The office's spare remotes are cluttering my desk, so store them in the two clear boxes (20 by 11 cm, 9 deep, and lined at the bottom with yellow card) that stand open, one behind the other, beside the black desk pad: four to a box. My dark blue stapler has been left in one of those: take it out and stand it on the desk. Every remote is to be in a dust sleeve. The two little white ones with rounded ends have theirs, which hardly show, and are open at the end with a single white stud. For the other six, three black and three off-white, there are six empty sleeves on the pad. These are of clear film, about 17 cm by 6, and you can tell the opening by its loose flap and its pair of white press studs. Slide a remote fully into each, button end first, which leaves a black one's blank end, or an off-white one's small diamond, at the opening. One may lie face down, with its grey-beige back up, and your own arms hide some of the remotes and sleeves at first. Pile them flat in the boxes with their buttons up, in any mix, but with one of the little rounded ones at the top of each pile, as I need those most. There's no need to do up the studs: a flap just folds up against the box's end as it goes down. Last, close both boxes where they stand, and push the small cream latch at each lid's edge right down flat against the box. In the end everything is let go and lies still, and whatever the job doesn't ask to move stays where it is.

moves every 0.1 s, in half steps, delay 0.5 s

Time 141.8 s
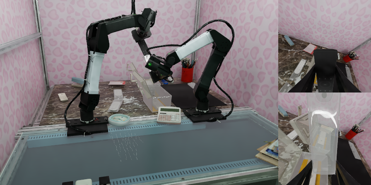C519 R525590582486540591590468528054 L499537610485539591590467529045

R501506499 L501526501489504497490
R501506499 L499522501490502498490
R500504500 L497518500492502500490
R500504500 L497518500493502498490
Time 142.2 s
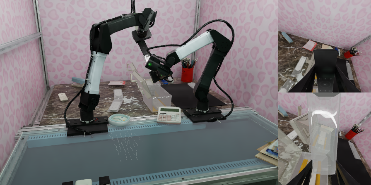C519 R526590582486540591590468528054 L501541611489547588590468529045

R500504500 L497518500493500498490
R499504499 L497516500493500498490
R499504499 L499514499
L499510499
